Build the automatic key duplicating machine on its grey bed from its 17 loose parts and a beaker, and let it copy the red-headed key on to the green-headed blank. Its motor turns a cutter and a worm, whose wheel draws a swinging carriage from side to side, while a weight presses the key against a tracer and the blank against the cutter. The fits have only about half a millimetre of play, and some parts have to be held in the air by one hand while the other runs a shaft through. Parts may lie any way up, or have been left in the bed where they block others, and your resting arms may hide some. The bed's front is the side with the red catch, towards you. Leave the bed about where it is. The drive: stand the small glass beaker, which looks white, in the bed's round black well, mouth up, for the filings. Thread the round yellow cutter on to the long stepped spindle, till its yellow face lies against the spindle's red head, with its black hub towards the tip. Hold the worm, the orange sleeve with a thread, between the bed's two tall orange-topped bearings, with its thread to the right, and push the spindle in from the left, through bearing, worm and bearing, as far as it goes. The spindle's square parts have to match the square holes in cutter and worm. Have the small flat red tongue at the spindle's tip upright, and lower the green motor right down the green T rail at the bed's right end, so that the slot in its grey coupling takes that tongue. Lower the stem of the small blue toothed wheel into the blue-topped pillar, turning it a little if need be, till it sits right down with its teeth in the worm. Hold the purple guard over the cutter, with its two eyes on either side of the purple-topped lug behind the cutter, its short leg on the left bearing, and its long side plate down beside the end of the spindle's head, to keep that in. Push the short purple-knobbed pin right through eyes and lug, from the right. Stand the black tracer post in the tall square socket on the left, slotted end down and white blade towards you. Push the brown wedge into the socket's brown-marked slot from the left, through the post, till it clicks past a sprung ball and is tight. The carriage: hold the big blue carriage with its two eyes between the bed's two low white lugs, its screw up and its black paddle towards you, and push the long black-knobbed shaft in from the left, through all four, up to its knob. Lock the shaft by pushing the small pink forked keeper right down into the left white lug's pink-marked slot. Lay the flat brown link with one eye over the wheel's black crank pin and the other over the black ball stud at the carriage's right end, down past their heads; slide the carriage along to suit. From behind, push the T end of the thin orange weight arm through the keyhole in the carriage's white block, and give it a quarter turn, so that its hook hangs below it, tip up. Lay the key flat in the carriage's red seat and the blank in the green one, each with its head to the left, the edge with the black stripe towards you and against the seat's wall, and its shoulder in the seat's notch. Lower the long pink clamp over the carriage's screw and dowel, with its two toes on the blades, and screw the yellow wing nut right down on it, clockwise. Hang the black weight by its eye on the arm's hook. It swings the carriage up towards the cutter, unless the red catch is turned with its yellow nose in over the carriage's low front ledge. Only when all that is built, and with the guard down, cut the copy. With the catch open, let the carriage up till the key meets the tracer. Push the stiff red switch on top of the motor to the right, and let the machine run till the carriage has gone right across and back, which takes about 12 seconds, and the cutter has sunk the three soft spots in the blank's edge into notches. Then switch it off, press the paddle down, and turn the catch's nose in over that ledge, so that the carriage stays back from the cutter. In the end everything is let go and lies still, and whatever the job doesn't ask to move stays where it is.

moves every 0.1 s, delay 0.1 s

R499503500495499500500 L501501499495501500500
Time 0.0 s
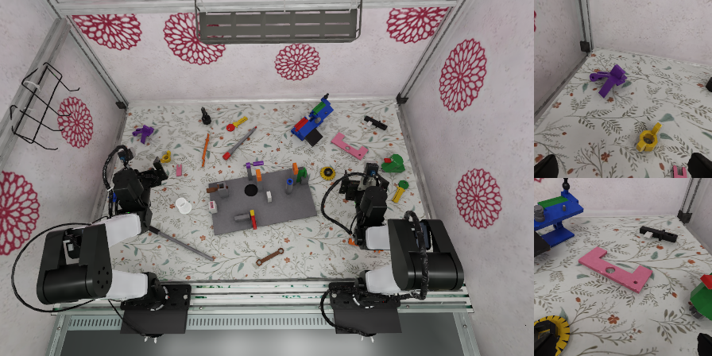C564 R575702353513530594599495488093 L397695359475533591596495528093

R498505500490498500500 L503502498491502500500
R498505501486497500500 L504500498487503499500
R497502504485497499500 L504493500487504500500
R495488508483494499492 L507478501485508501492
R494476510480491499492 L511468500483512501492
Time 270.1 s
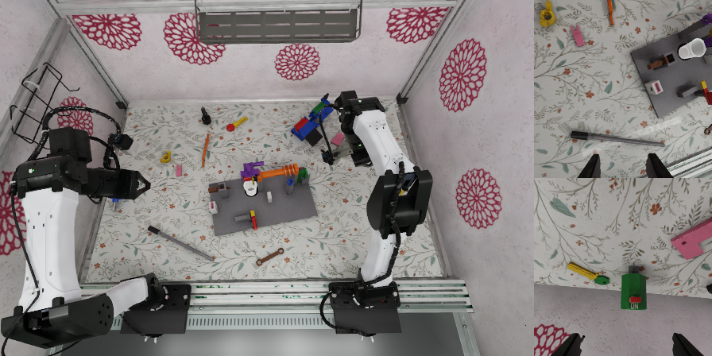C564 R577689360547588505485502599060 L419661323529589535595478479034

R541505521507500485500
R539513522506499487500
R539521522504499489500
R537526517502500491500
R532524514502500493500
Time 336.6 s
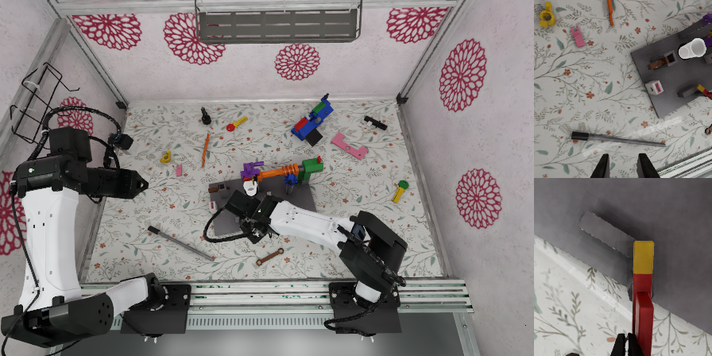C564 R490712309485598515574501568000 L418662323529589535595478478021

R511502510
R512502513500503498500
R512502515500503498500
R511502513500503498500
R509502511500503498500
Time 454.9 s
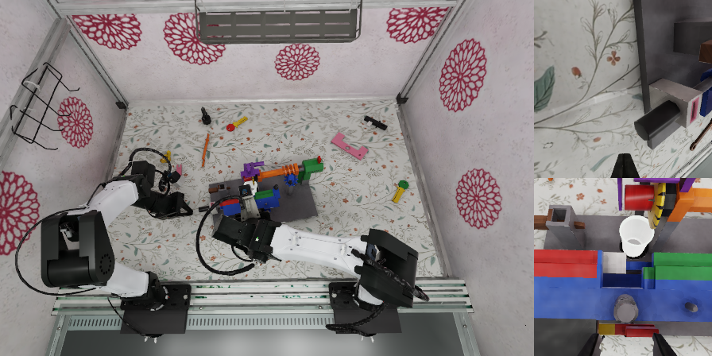C564 R486695316487574566598497522033 L436714322557582504582443502000

R498486503504501502500
R498486503504500502500
R497486503504500502500
R497487503504500502500
R498491502503500501500
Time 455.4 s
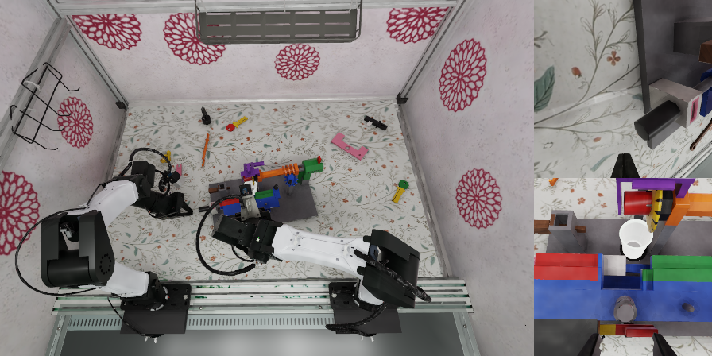C564 R485693316487573567598498521033 L436714322557582504582443502000

R500496501
hold
hold
hold
R503498494499497496500 L489498503503500504500
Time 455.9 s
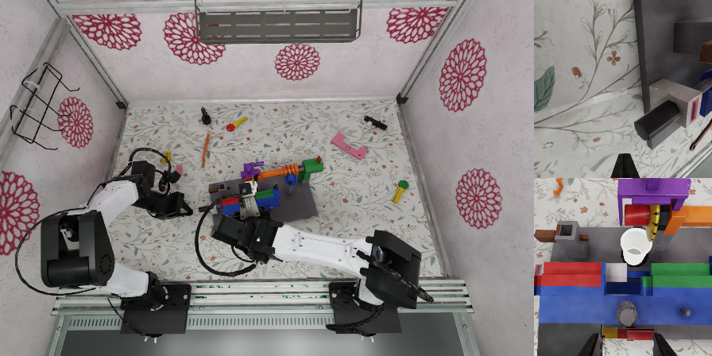C564 R485691316486571569598499521033 L436714322557582504582443502000

R506495487498494493500 L477496508507500509500
R507496484496489489500 L471499516512500515514
R507498484495486486500 L471504523515500520505
R508504487493483483500 L475508528517500522507
R508510486491481481500 L476511531519498522500
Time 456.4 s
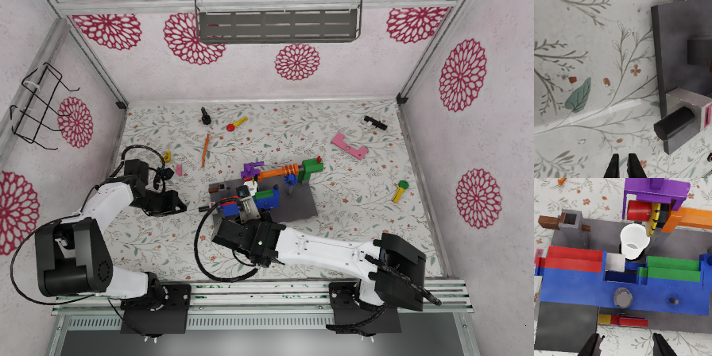C564 R487689313487573567595490529033 L430713326547587513588453498006

R509514485490479480500 L477510532519496522515
R509514485490478481500 L478507536521494522511
R508514486489477482500 L478501541523493521516
R508514485489477482500 L479497543524491520511
R509515485488477483500 L480492545526490518512
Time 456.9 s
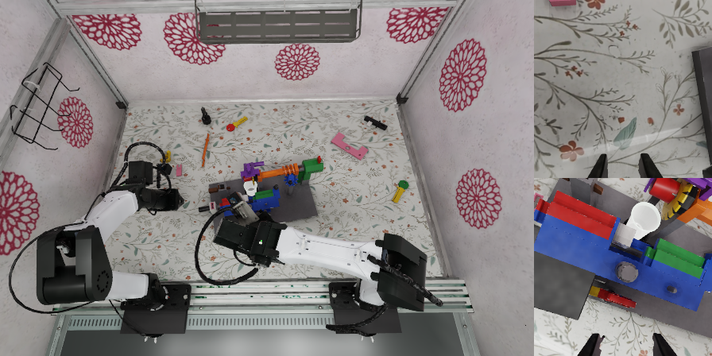C564 R489691309489580559581472552033 L423717334525591532597476494026

R510516486488477483500 L481488546527489517507
R510516487488477484500 L483483547529488515500
R511516487487476484500 L484479548530487513500
R511516486487476484500 L487479546529488511500
R512517485487475485500 L489479543527489509500
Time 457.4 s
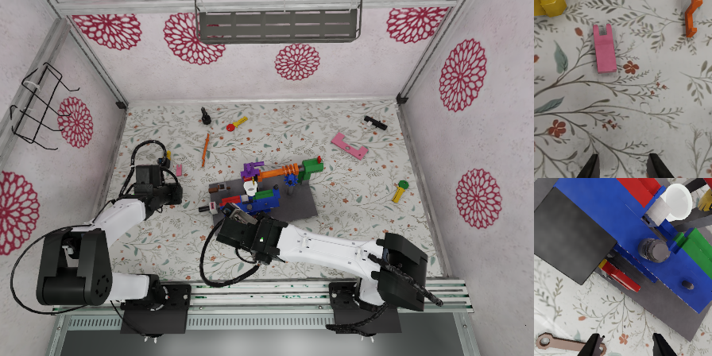C564 R492695306491587549558464573033 L419717345505583556600494500035

R512517483486475486500 L492490536520491507500
R512518483486475486500 L494503529514493505500
R514519482485475486500 L495504521509495504500
R515520482485474486500 L495500515508496503500
R516521481484474487500 L496493514508497502500
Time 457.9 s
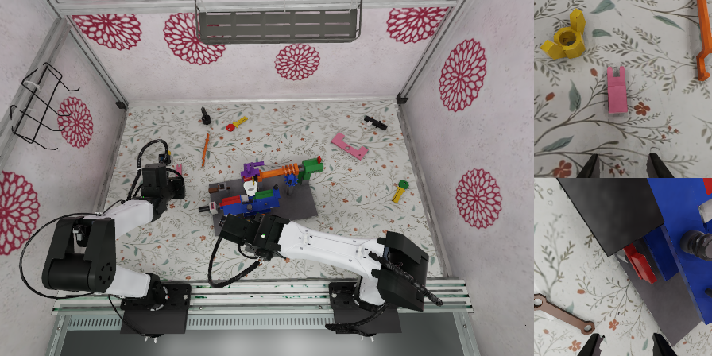C564 R494697302492592538528465589033 L418717352497575567600499506035

R516522480484474487500 L497493512507498502500
R517523479484474487500 L497495510506498502500
R518523478483473488500 L497496509505498502500
R518524478483473488500 L498497508504499502500
R519525478483473489500 L499498505503499501500
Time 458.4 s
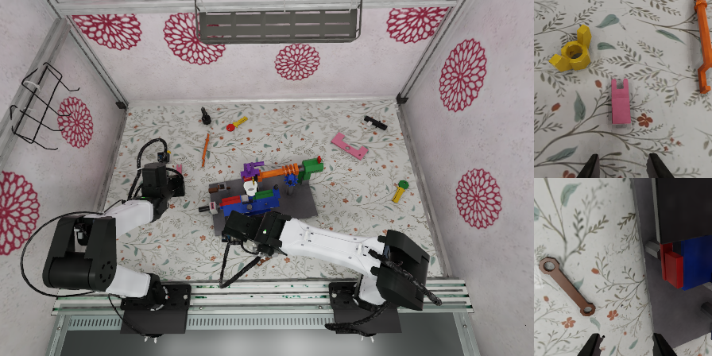C564 R496700299494596526496473596033 L417716354495572570600500508035

R518525477482473490500 L500498504
R518527477482473491500 L500498502
R516527478483475492500
R515528479484479493500
R513526481485484494500
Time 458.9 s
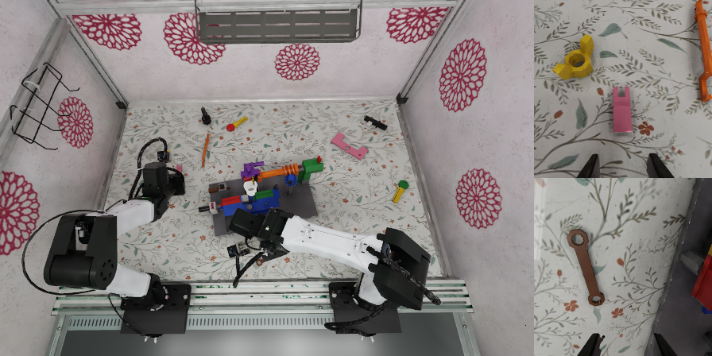C564 R499704295495599515465485592033 L417715356494570572600500508035

R512525484487489495500
R512525486488493495500
R513526486489495494500
R513526486489497494500
R513526486489497494500
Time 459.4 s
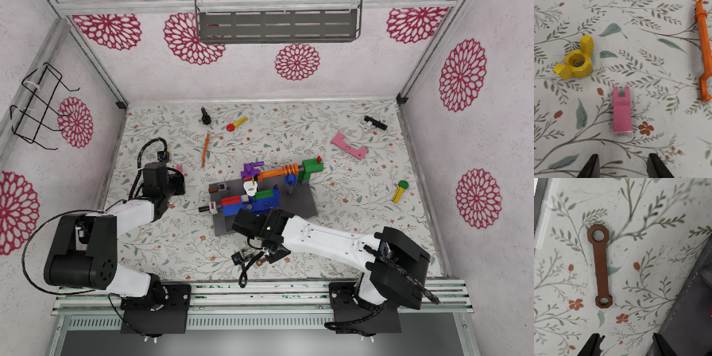C564 R500707294495599510454489588033 L417715356494570572600500508035

R512523487490498495500
R512520488490499495500
R511518488490500495500
R511517489490500495500
R511517488490501495500
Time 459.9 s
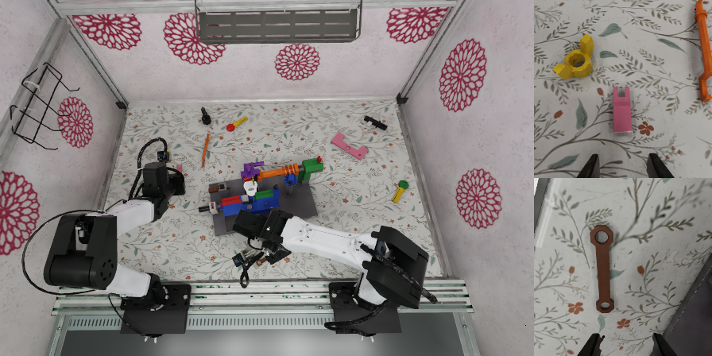C564 R501709293495600509452490587033 L417715356494570572600500508035

R511517488491501495500
R510515489492500496500
R507509492494500497500
R503503496497500499500
R502500498
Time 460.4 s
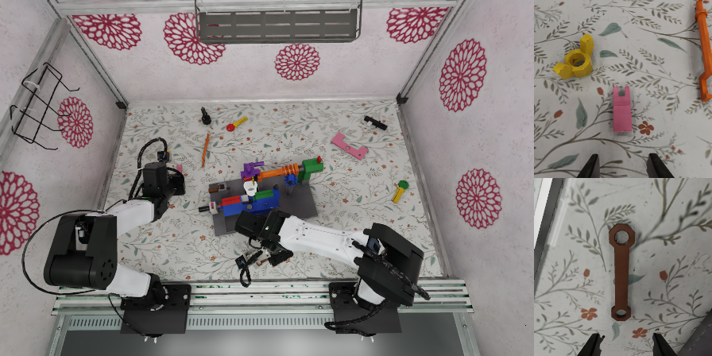C564 R503713291499600501452498588033 L417715356494570571600500508035

R502500498
R502500499
R502500500
hold
hold
hold
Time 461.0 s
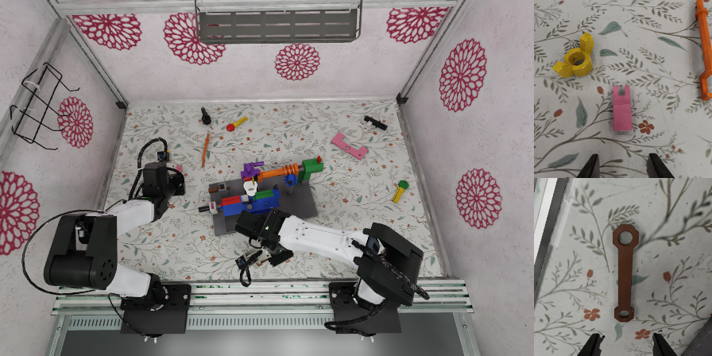C564 R503713291500600500452500588033 L417716355494570571600501508035

L498506508499498499500
L496510514499496498500
L496509515499496498500
L498502519502498499500
L498496522505499500500
L498495520505499500500
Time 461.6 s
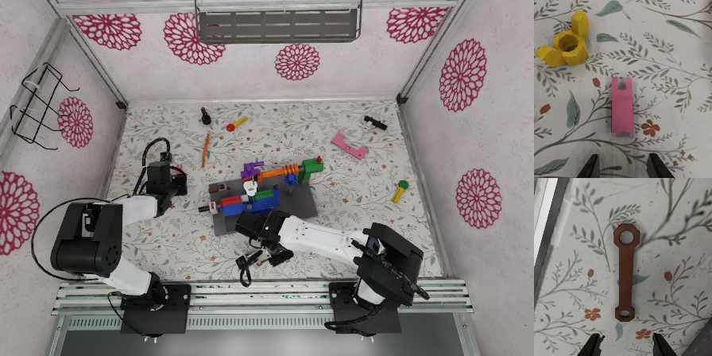C564 R503713290500600500452500588033 L417721357493574567599500510035

L498496519505499500500
L498496518505499500500
L498496518505500500500
L497497517505499500500
L497497516504499500500
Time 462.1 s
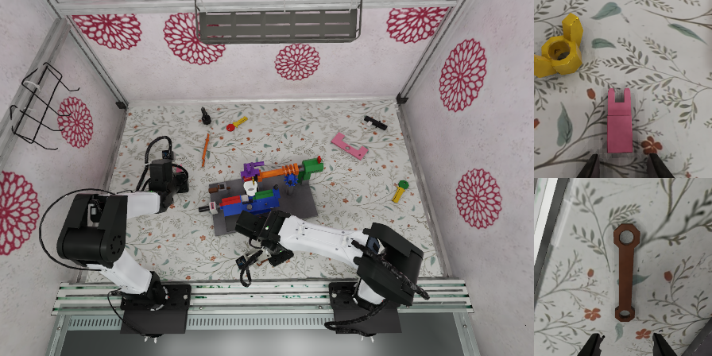C564 R503713290500600500452500588033 L417724360493574567599500510035

L497498516504499500500
L497498513503500500500
L497498510
L497498507
L497498506
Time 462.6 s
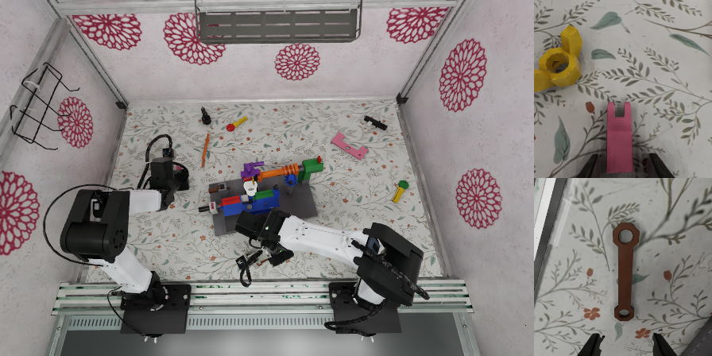C564 R503713291500600501452499588033 L417724363493572569599499511035

L497498506
L497498506
L498498505
L499498504
L500498502
L500499502
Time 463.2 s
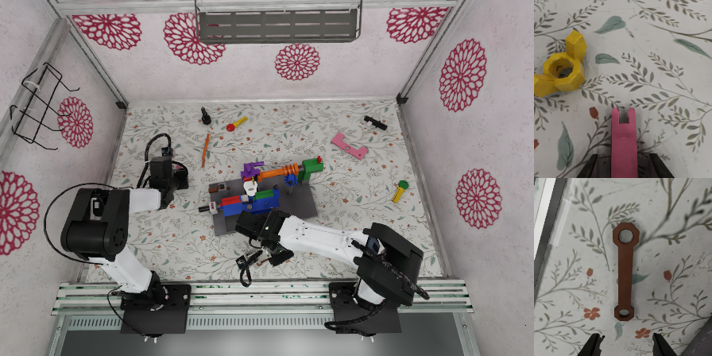C564 R503713291500600501452499588033 L416724364492572569599499511035

L500499502
L500499502
L501499501
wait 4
L501499500500500499465
L501499500500500499465
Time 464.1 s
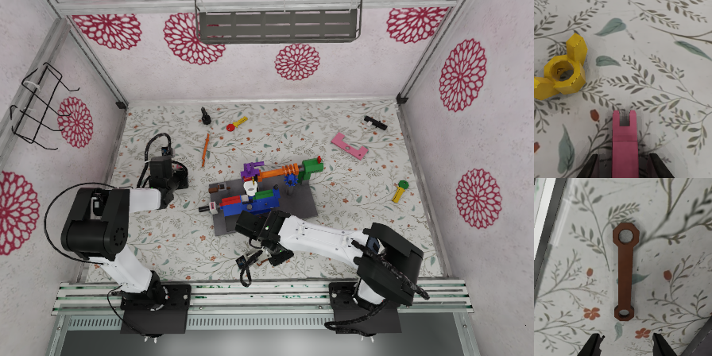C564 R503713291500600501452499588033 L416724364492572569599500511026

L501499500500500499484
L500499500500500500484
L500499500500500500484
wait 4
L500494494497499499490
L501490488493499498490
L508475489493497491490
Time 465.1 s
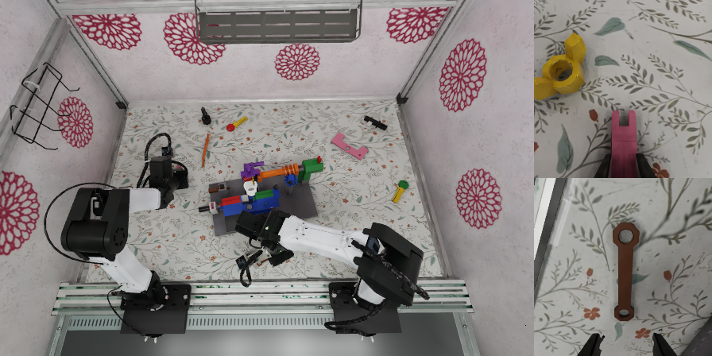C564 R503713291500600501452499588033 L416724364493573568599499511017

L515461493495494484490
L519461494495492479490
L520469489493490476490
L520484482489489475490
L521491478486489475490
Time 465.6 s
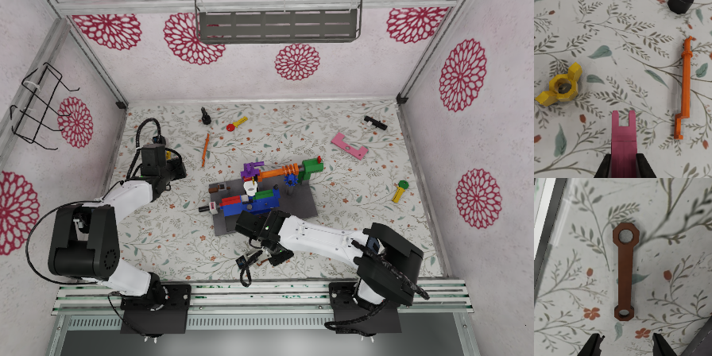C564 R503713291500600501452499588033 L420709364502574567596481519017

L521491477486488475490
L521487479487488475490
L521486478488488476490
L522487478487488476490
L522488477486487476490
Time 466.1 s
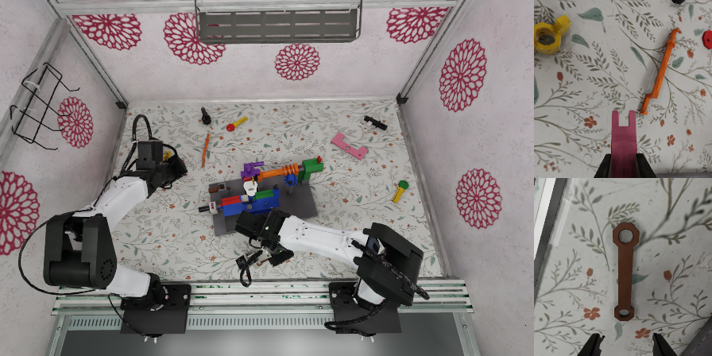C564 R503713291500600501452499588033 L426705359515580558583458536017

L523489477485487476490
L523488476485487477490
L523488476485487477490
L522488475484487478490
L521488475483487478490
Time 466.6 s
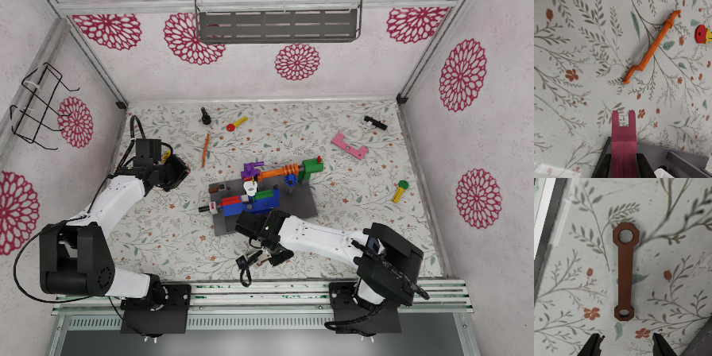C564 R503713291500600501452499588033 L432701353528582550562445556017

L521488474482487479490
L522489473482487479490
L522489473481487479490
L521489473481487479490
L520489473480487480490
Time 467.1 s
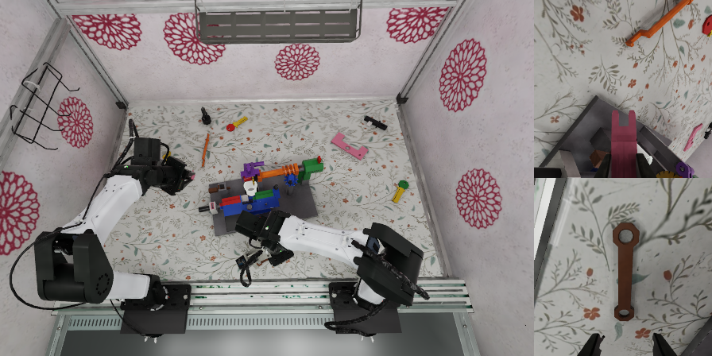C564 R503713291500600501452499588033 L438697347540582541538445574017

L521489472479488480490
L521489472479488481490
L521489472478488481490
L520490471478487481490
L519490471477487481490
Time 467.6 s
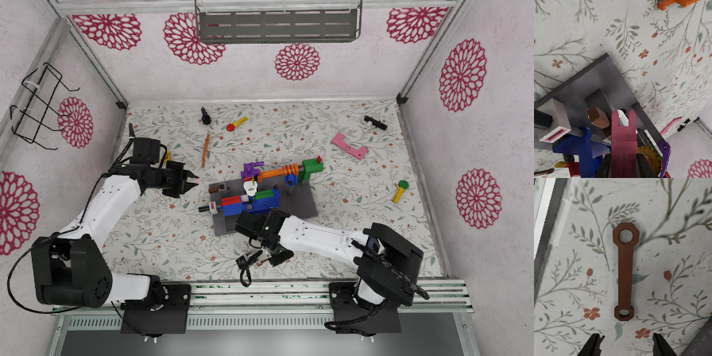C564 R503713291500600501452499588033 L443694341551580532514456589017

L519492471477487482490
L519494471476488482490
L519497471475488482490
L519500470474488482490
L518508471476490484490
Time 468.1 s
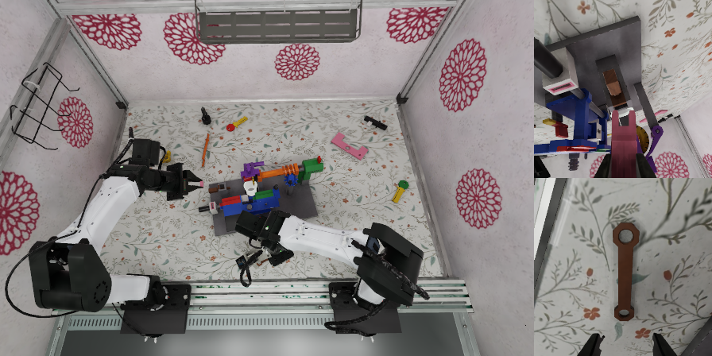C564 R503713291500600501452499588033 L448691337561575526491474596017

L516514472479492486490
L513512477484495489490
L510511481488497492490
L508509484491499494490
L507512483491500495490
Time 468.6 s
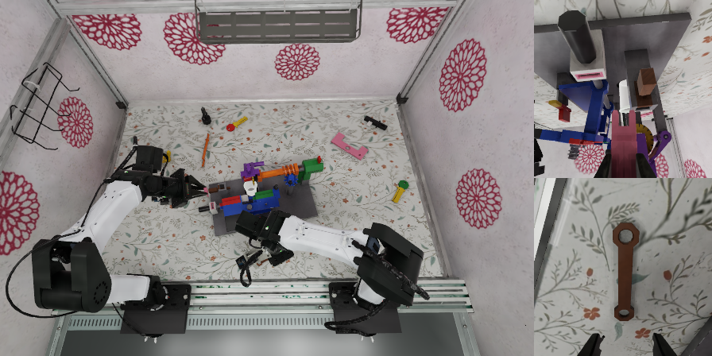C564 R503713291500600501452499588033 L450695333567572521480490598017

L506513482491500496490
L506513482491500496490
L506514482491501497490
L506514482491501497490
L506512483491501497490
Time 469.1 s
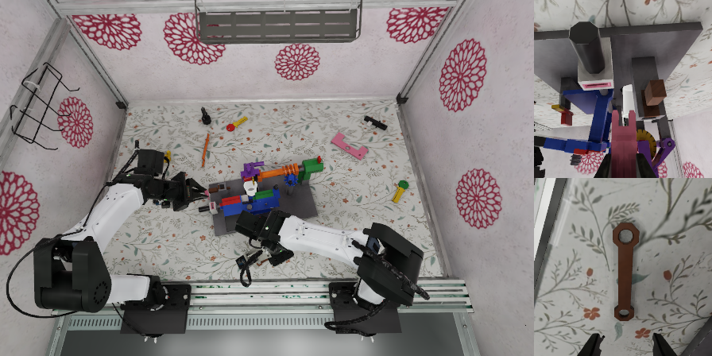C564 R503713291500600501452499588033 L451697331567571520479492597017

L506511483491501497490
L506509484491501497490
L506509484491501497490
L505509484491501497490
L506509484491501497490
L504508486492501497490
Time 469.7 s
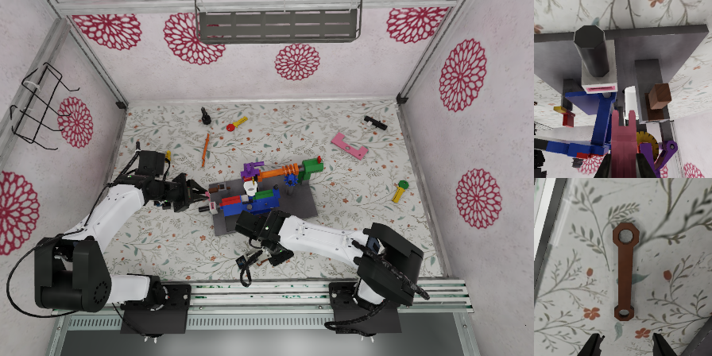C564 R503713291500600501452499588033 L451699330568571519479493598017

L503505489494500498490
L501502493496500499490
L501500496
hold
hold
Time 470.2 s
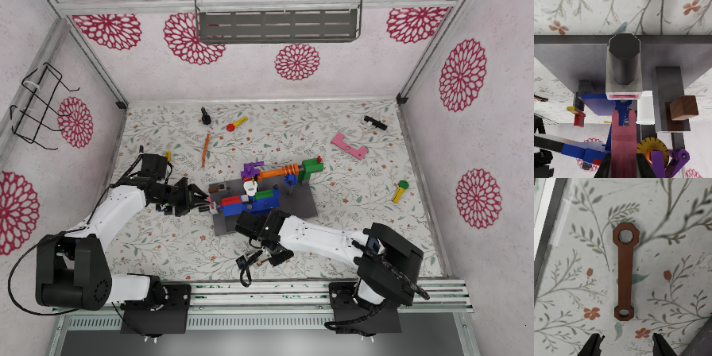C564 R503713291500600501452499588033 L452701327569571514480500598017

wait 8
L500502502
L500505502
L500508502
L500509502
L500509501
L500507500
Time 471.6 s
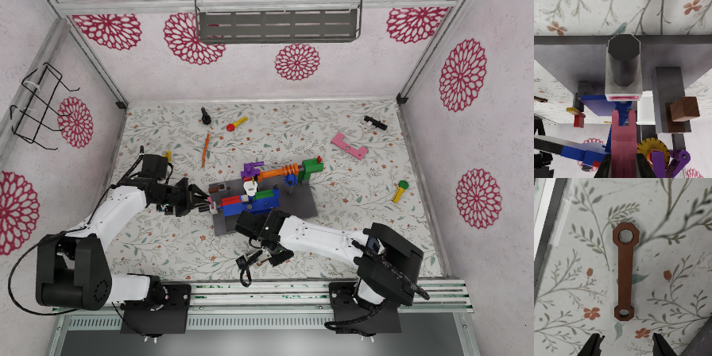C564 R503713291500600501452499588033 L452701327569571514480500598017

L500506500
L499506500
L499506500
L499505500
L499503500
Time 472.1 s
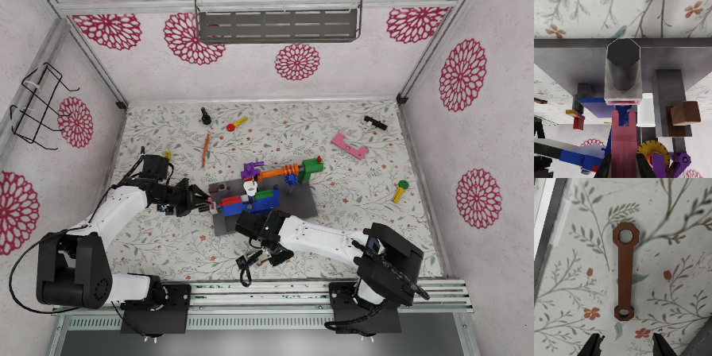C564 R503713291500600501452499588033 L453702327569571514480500598017

hold
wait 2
L499502500
L499503501
L499504501
L500504501
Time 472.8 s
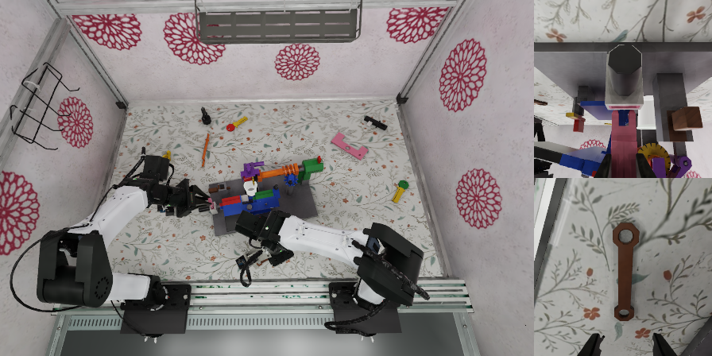C564 R503713291500600501452499588033 L453703327569571514480500598017

L500503501
L500503501501499501490
L499503501
L499505500500499501490
L499503500
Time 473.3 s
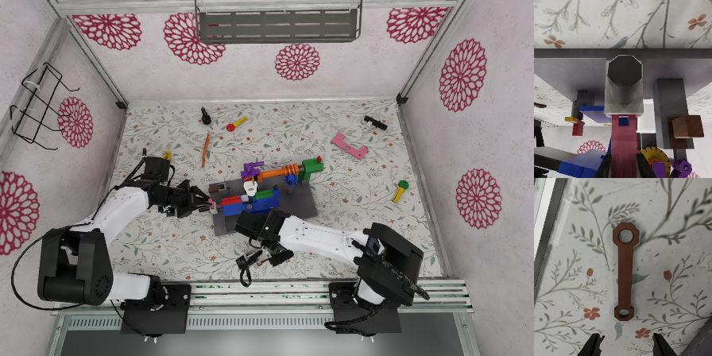C564 R503713291500600501452499588033 L453705327569571514480500598017

L499502500
hold
hold
L499505502500499500490
L498508503
L498507503501499499490
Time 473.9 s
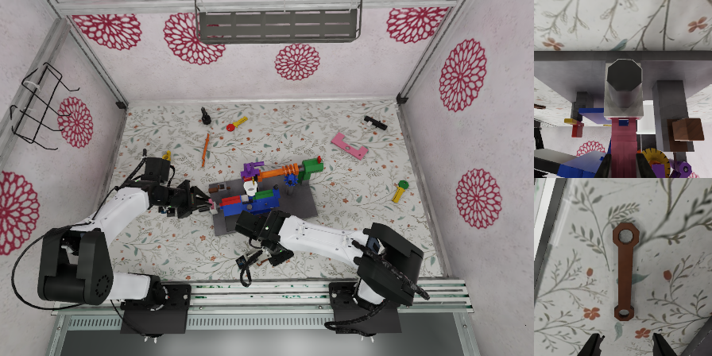C564 R503713291500600501452499588033 L453706327569571514479500598017

L499506503
L500506502
L500507501500500500490
L500507500
L500505500
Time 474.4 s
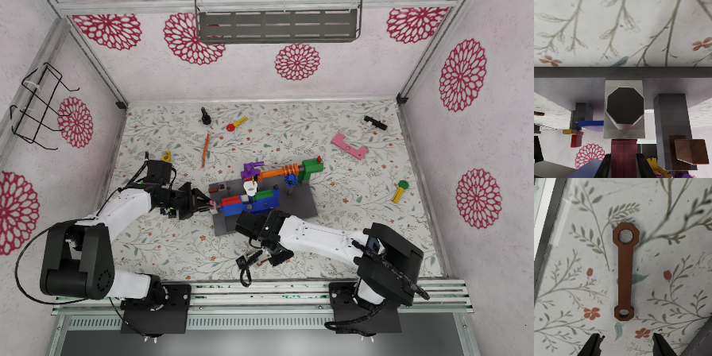C564 R503713291500600501452499588033 L452709327569571514479500598017

L499504500
L499504500
L499504501
L499504500
L499504501
L499504501
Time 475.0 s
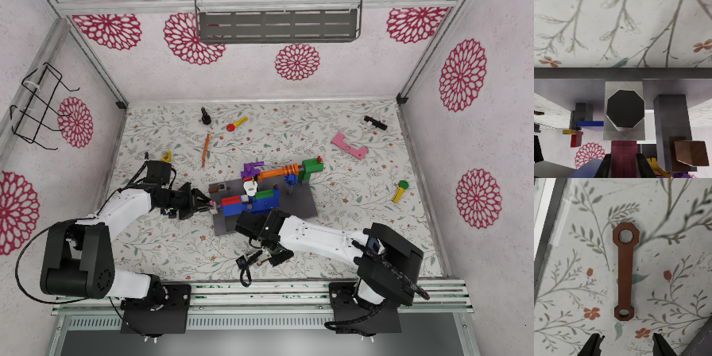C564 R503713291500600501452499588033 L452709327570570515479500598017

L498504501
L498504501
L498504501
L499504501
L499504501
L498504501
L498504501
L499502501
L500500500500500500490
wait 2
L500500500500500500518
L500500500500500500518
L500500500500500500515
L500497500
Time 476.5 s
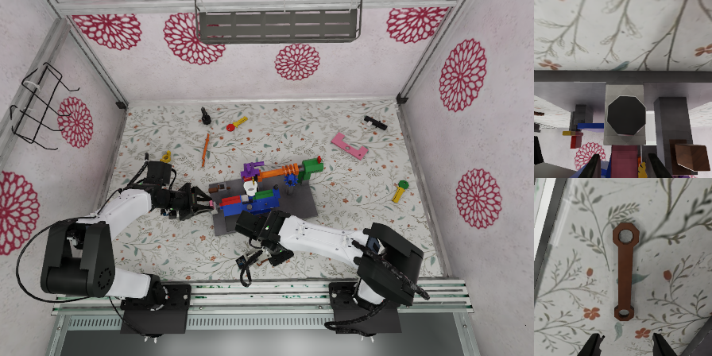C564 R503713291500600501452499588033 L452710327570570514479501598033

L500497501
L500497501
L493491493499502500500
L486485486497503500500
L479478493502506503500
L475473504510508506500
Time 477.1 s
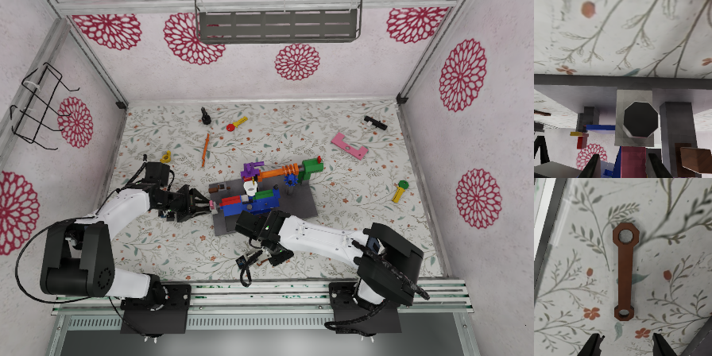C564 R503713291500600501452499588033 L450709325570571512480504598033

L479477512515513509500
L483485514516516512500
L488492515516519514500
L489497516515520515500
L490502516514520516500
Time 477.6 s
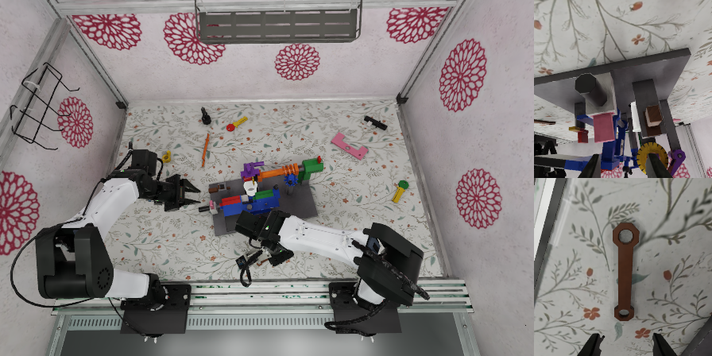C564 R503713291500600501452499588033 L444701331564575515495484599033

L490502517514520516500
L491502518515521517500
L492502519515522517500
L492502520514522517500
L492502521514522517500
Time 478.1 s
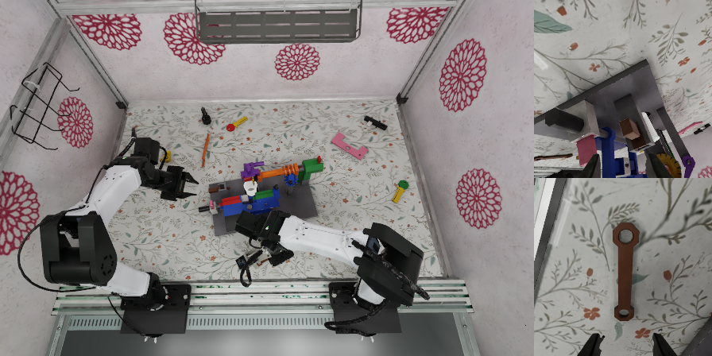C564 R503713291500600501452499588033 L440702339553583516521469593033

L492502521513522517495
L492502521513523517495
L492502522513523517495
L492503522513523518500
L493503522513523518500
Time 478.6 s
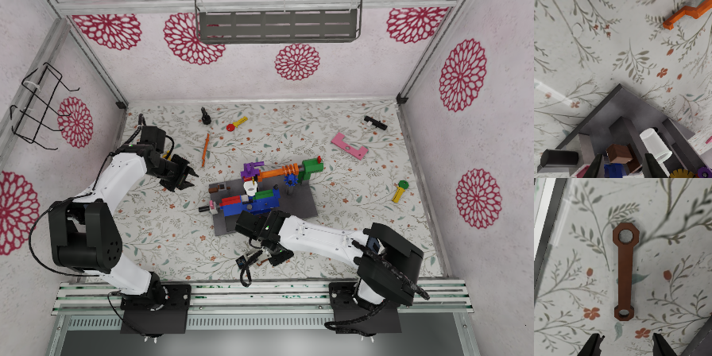C564 R503713291500600501452499588033 L438703347542589517549462579028

L494502523512524518500
L494502525512524518500
L494502526512524518500
L494502525511524518500
L494502525511524519500
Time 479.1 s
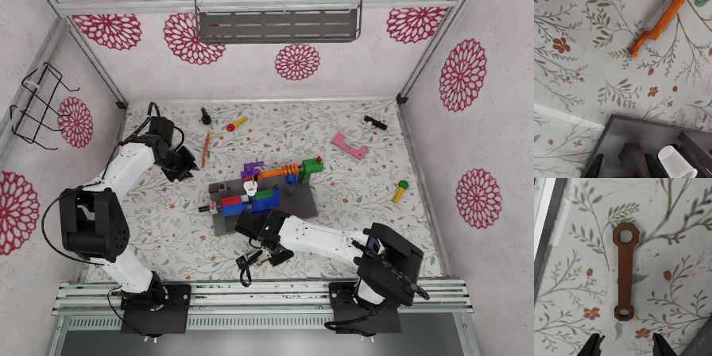C564 R503713291500600501452499588033 L438704355530593519574465557028

L495501527511524519500
L495502527511524519500
L496502528510524519500
L496503528510523519500
L498503530510523520500
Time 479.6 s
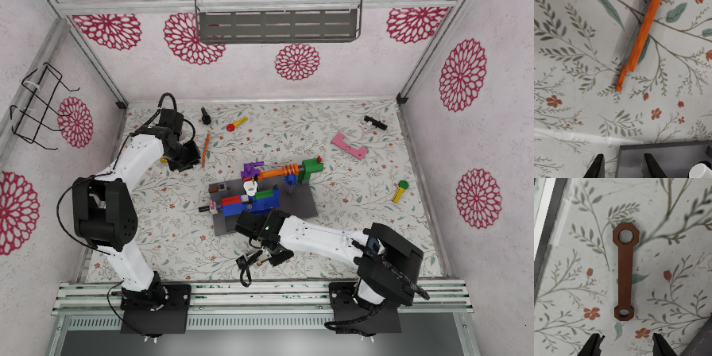C564 R503713291500600501452499588033 L437706364518596522592476531028

L498503530510523520500
L498500525509518515500
L498500524508515513500
L498501522508513511500
L500501524508512511500
